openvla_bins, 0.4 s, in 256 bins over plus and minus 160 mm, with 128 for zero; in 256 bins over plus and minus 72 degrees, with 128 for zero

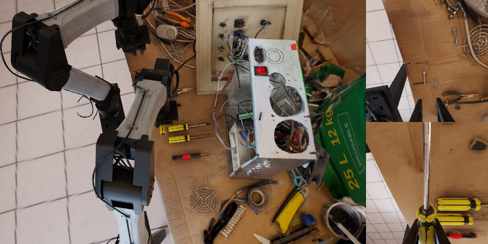R -68 5 809, -1 41 91, 99 -10 6, 20. L -150 -235 837, 4 29 96, 99 -16 1, 20. Camera 817, 0 -35 -94

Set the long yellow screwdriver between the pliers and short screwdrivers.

128 128 128 127 154 193 0 128 128 128 128 128 128 55
